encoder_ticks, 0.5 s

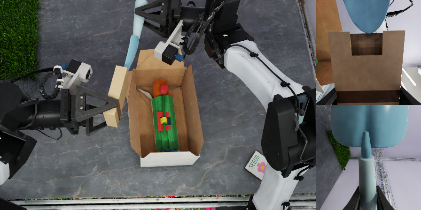R joints 17 114 86 19 -65 -97, 443 -4 268, 12 99 -7, 1 6 100, 26. L joints -22 64 31 34 65 -91, 211 55 270, 5 -100 1, 0 1 100, 80. Camera 0 -2 850, 36 -6 -93, -2 -100 5
2246,3340,3026,2263,1305,939,26,1800,2775,2404,2435,2787,1011,80

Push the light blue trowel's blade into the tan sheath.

2285,3263,2912,2318,1345,953,0,1800,2775,2404,2435,2787,1011,39
